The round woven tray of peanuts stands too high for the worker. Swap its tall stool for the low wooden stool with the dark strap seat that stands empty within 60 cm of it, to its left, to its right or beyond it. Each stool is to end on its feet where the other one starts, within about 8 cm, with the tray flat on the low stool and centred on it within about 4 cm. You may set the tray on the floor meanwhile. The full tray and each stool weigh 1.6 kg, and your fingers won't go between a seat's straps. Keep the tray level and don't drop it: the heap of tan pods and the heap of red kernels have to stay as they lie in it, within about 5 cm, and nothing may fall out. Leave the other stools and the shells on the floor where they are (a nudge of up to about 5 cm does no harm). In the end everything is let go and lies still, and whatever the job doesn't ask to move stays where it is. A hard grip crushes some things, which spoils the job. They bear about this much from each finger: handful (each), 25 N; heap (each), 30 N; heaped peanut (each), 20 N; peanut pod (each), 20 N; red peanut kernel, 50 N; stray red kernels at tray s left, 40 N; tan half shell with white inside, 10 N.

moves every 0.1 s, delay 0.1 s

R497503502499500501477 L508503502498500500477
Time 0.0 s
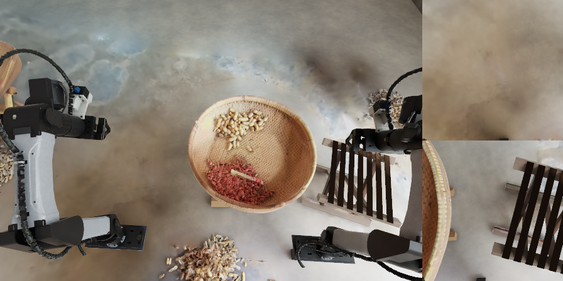C560 R621651336504588548600501491094 L411645346507591542599498488093

R495507504497500502477 L516506505497501499477
R491512507495499504488 L528511508495501499487
R487517509493499505500 L535515510493500499500
R487516508493499505500 L532514510493498499500
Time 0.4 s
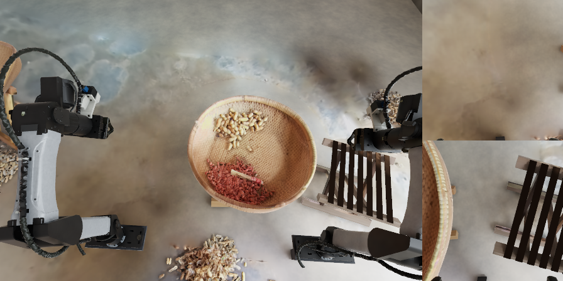C560 R620653338502589545600502492071 L419647348510592538599496484070

R485516507493499506500 L531515511493497499500
R485517506493500507500 L531514511494496500500
R483519507492499507500 L536513512494497500500
R485515504493500506500 L525507510497496500500
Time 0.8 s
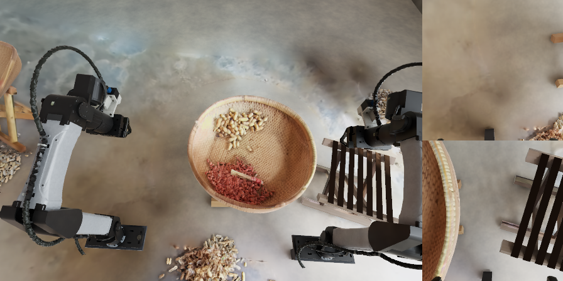C560 R617657341498592540600506493071 L431654350511595528598494482070

R485516504493499507500 L525506511498496499500
R484516504492500507500 L528506511498496499500
R482519505491499508500 L537508513497498499500
R484516504492499507500 L528506512498498500500
